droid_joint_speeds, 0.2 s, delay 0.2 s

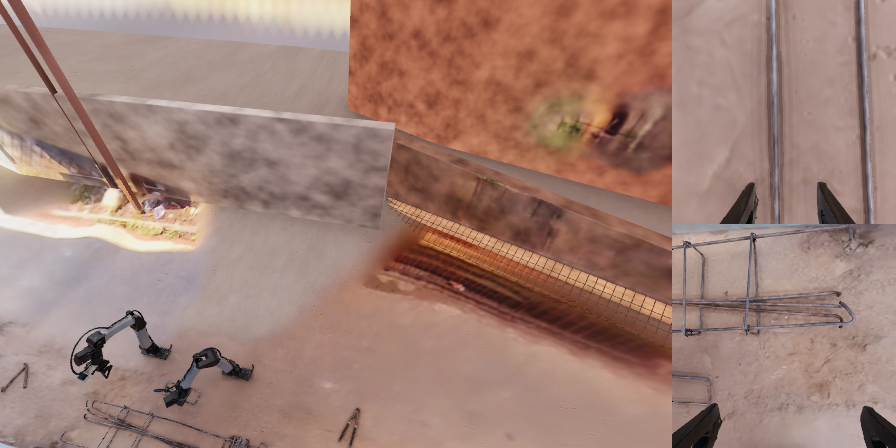R joints -14 78 100 -84 -7 -11, 280 -356 329, 47 1 -88, -1 -100 -2, 93. L joints -40 102 59 -33 20 52, 233 42 41, -5 -40 -91, -100 8 2, 42. Camera 646 1150 2292, -68 -16 -71, -22 98 0

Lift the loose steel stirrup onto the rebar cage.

[0.00, 0.00, 0.00, 0.00, 0.00, 0.00, 0.00, 0.00, 0.06, -0.04, 0.10, 0.00, 0.00, 0.56]
